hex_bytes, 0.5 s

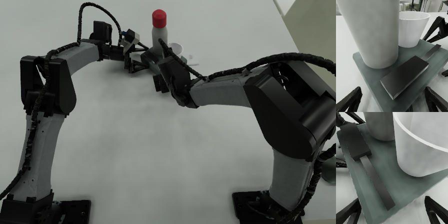R 18 532 412, -15 61 78, 97 -7 24, 93. L -81 524 500, 96 26 9, 8 3 -100, 93. Camera 554, 2 90 43, 100 -2 0

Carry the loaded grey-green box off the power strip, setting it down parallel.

7FD7FA8018008008000007FA8047FC800800800000
